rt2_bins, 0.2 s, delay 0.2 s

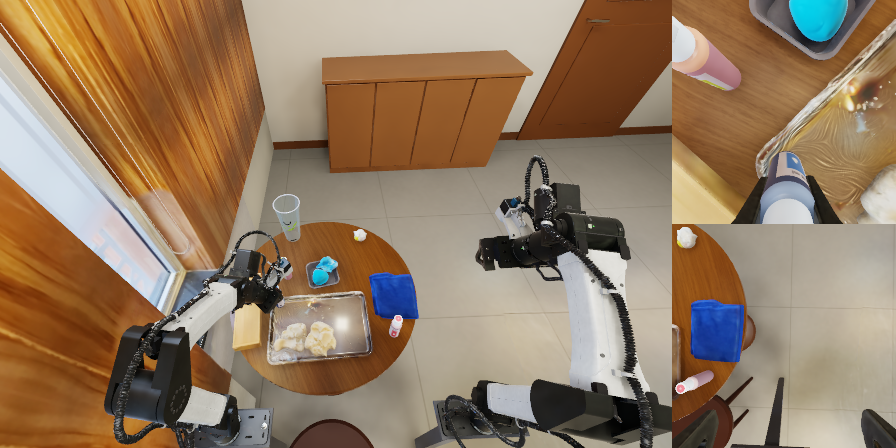R 272 -351 311, 46 2 -89, 3 -100 -1, 94. L 320 213 77, 35 -31 -88, -68 -74 -1, 24. Camera -100 26 871, 66 0 -75, -3 -100 -3

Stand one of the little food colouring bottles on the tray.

0 128 128 128 128 128 128 0 127 128 125 128 128 128 203
